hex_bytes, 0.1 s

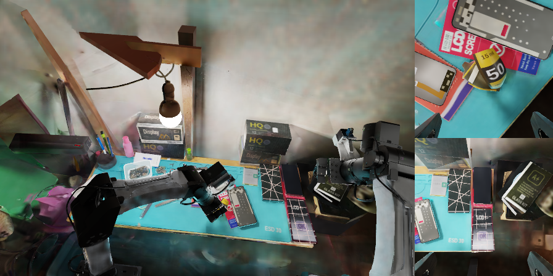R 387 536 354, 5 87 48, 100 -2 -8, 95. L 41 756 357, 27 95 17, 54 -1 -84, 95. Camera 846, 2 74 67, 100 -3 0

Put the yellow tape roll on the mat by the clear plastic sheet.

80080080080080080000080D7FA817800800800000
